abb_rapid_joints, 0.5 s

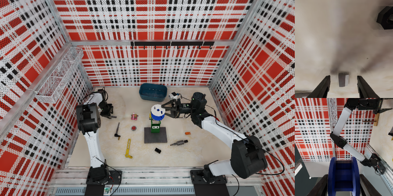R joints 19 81 52 27 -72 87, 279 -38 313, -2 100 1, 0 1 -100, 47. L joints 10 130 101 -62 10 -73, 424 341 20, -2 -17 -98, 99 -13 0, 44. Camera -125 52 895, 64 0 -77, -1 -100 0
T_ROB_R: MoveAbsJ [19.0,81.2,51.9,27.5,-72.4,87.4], vmax, fine, tool0;
T_ROB_R: g_MoveTo 46.7;
T_ROB_L: MoveAbsJ [9.8,129.8,100.7,-62.4,10.1,-73.1], vmax, fine, tool0;
T_ROB_L: g_MoveTo 44.0;

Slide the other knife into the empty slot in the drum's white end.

T_ROB_R: g_MoveTo 33.9;
T_ROB_L: MoveAbsJ [9.6,129.9,99.8,-61.4,10.5,-73.0], vmax, fine, tool0;
T_ROB_L: g_MoveTo 45.0;
